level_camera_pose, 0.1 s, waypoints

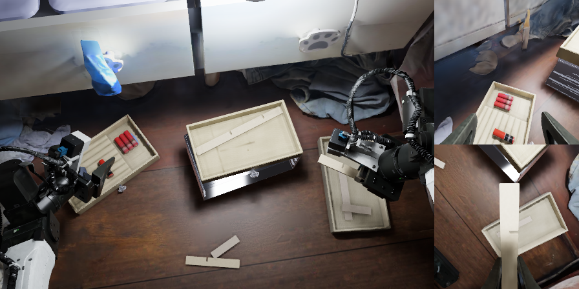R 275 762 201, -23 97 10, 44 1 90, 17. L -248 802 256, 45 43 78, 86 4 -52, 70. Camera 967, 0 95 32, 100 0 0
R569690300477597510544501590017 L438701314545543578586504448070

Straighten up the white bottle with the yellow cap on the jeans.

R569690300477597510544502590011 L436699299535566566589497455070
